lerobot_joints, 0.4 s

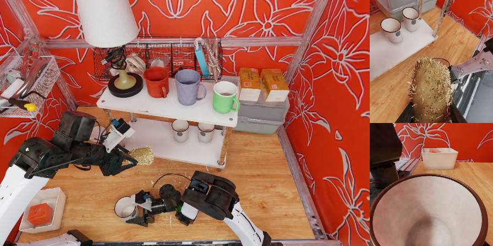R joints 62 128 44 74 -34 -5, 141 160 45, -10 98 -15, 99 10 -1, 74. L joints -30 67 89 -70 26 10, 204 109 329, 29 -67 -68, -79 -57 22, 39. Camera -126 -55 882, 64 0 -76, -1 -100 -1
{"right_j1.pos": 61.9, "right_j2.pos": 127.7, "right_j3.pos": 43.5, "right_j4.pos": 74.0, "right_j5.pos": -33.6, "right_j6.pos": -5.2, "right_grip.pos": 78, "left_j1.pos": -29.9, "left_j2.pos": 67.4, "left_j3.pos": 88.7, "left_j4.pos": -70.4, "left_j5.pos": 25.7, "left_j6.pos": 9.7, "left_grip.pos": 41}

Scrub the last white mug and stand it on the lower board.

{"right_j1.pos": 65.2, "right_j2.pos": 109.4, "right_j3.pos": 37.4, "right_j4.pos": 63.1, "right_j5.pos": -17.5, "right_j6.pos": -12.2, "right_grip.pos": 67, "left_j1.pos": -29.9, "left_j2.pos": 67.4, "left_j3.pos": 88.7, "left_j4.pos": -70.4, "left_j5.pos": 25.7, "left_j6.pos": 9.7, "left_grip.pos": 31}
